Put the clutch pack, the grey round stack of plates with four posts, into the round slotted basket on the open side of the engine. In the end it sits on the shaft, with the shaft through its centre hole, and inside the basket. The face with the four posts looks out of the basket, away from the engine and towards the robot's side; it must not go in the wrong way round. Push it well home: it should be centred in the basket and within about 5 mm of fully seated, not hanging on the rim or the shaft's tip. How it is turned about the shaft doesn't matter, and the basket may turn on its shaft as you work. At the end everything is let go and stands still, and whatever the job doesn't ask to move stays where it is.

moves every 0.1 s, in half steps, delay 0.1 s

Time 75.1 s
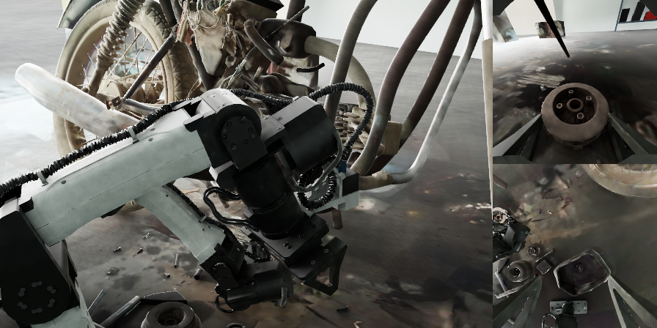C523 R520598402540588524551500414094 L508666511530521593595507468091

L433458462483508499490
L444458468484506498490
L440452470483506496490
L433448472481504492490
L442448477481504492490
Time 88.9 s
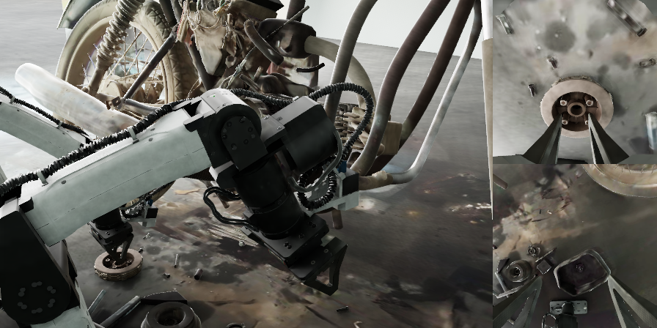C523 R520598402540588524551500414094 L427666513506599509561503421038

L510518497493502499500
L510518497494504498500
L512516494492504497500
L512518494492504497500
L509516495494504498500
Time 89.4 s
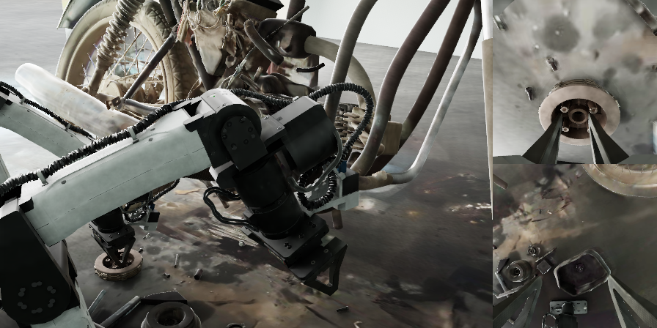C523 R520598402540588524551500414094 L428669514504600508562504422038

L509512495495506496500
L506510492495506496500
L506510492495506496500
L506510492495506496500
L506510492495506496500
L506510492495506496500
L506510492495506496500
L505510494495506496500
L505510494495506496462
L506510492495506496462
L504510495497506498473
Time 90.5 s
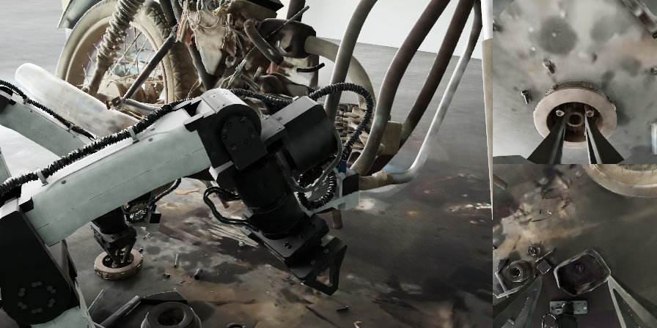C523 R520598402540588524551500414094 L428669514505600507562503422028

L501510496496506499472
L501510496496504499472
L495494496498504493490
L490480500500504487490
L481460492505504478490
L477444484507502472490
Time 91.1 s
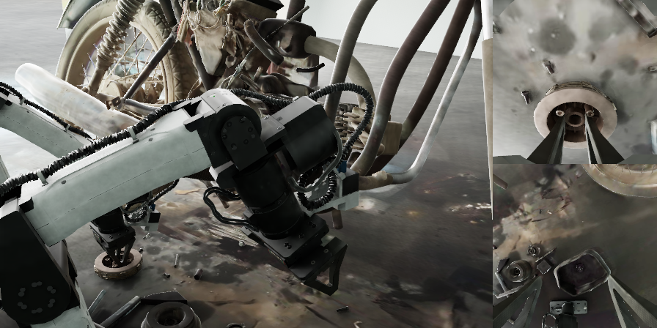C523 R520598402540588524551500414094 L427668514509599508561500421028

L476424479508502471490
L479416475507500472490
L485438483504498483490
L489462491502496491490
L498476499501494496490
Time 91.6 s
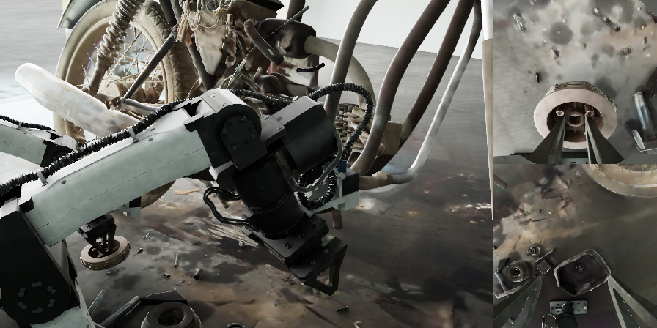C523 R520598402540588524551500414094 L421659510521597510558496419028

L509476502502494491490
L513474503503494490490
L515474504503496490490
L515474504503496490490
L516476505503498490490
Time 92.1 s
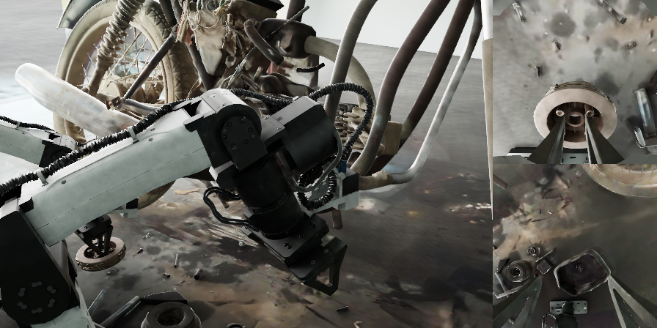C523 R520598402540588524551500414094 L420659509520598510560496420028

L516478505503498490490
L512486504503500492490
L508492503
L503498502
L503498502
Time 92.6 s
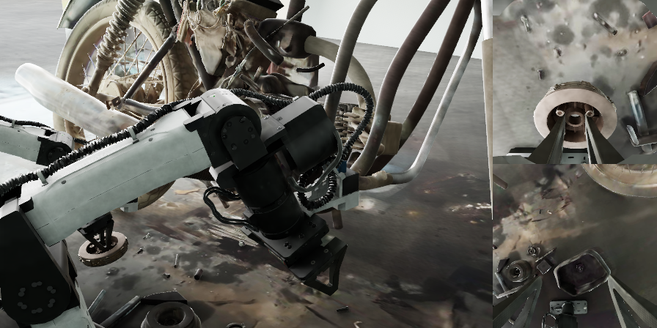C523 R520598402540588524551500414094 L422656510523597511560495420028

L503498502
L502484488504500495490
L497468478509498492490
L496444463513496487490
L490430461517492485490
L488416467521486483490
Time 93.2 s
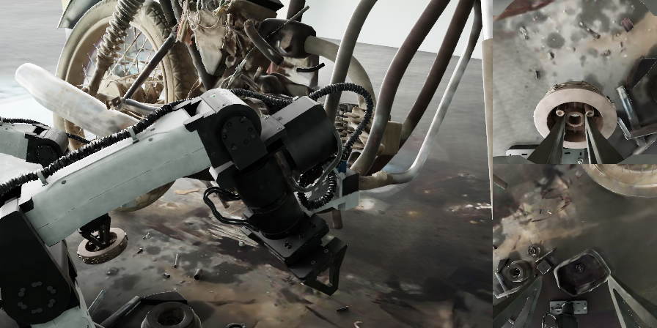C523 R520598402540588524551500414094 L423648503532594515555494417028

L487408477522480482490
L496396492526474480490
L508388503530470478490
L522382515533470478490
L531378522536470477490
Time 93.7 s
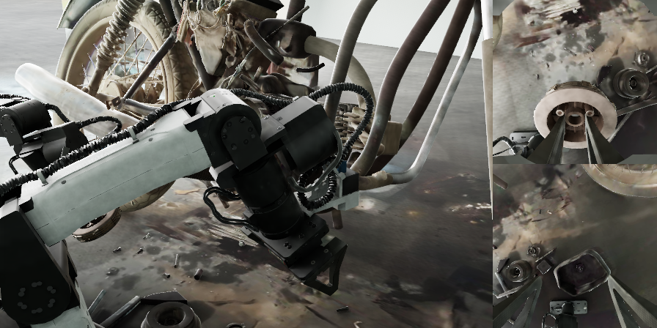C523 R520598402540588524551500414094 L426625494547585524556493417028

L542378531539470477490
L549376531541474477490
L557374538544476474490
L563376540546478475490
L573382543547480476490
